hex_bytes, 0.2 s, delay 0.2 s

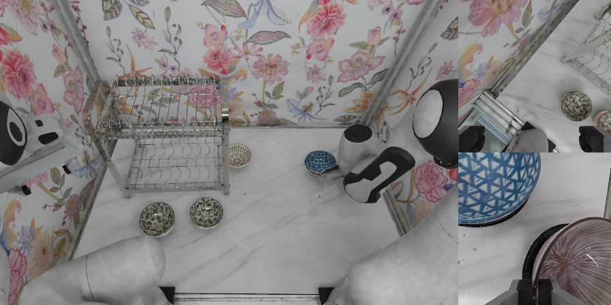R 431 786 528, 27 96 11, 93 -29 23, 5. L -415 494 330, 0 100 0, 77 0 64, 78. Camera 880, 0 77 64, 100 0 0

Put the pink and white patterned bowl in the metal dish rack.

8CD75A5E57ED85A6B8FFF800800800800800800000
